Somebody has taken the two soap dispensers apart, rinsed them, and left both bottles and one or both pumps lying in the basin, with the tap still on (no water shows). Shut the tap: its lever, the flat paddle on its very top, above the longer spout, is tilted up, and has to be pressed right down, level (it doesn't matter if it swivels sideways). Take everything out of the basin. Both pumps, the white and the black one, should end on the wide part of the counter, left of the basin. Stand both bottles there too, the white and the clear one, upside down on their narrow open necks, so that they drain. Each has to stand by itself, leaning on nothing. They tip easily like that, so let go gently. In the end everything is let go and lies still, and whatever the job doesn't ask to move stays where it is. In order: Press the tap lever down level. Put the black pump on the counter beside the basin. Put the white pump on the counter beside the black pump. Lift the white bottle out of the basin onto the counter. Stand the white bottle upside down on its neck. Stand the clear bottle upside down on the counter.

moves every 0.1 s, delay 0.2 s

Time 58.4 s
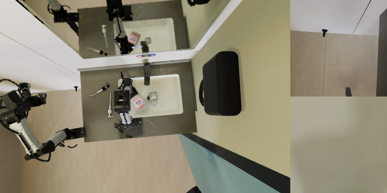C584 R479857293520598496581486557056 L337755280491588547599501517094

hold
hold
hold
hold
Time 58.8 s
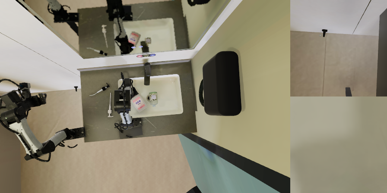C584 R479857293518598497581487558056 L337755280491588547599501517094

hold
hold
R501500499499501499460
R501500499499501499460
R501500499500501499464
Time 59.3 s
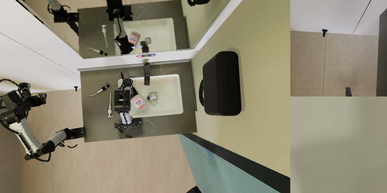C584 R478857293518598496581487558046 L337755280491588547599501517094

R501499499500500499478
R501499499500500499478
R501499499500500500478
hold
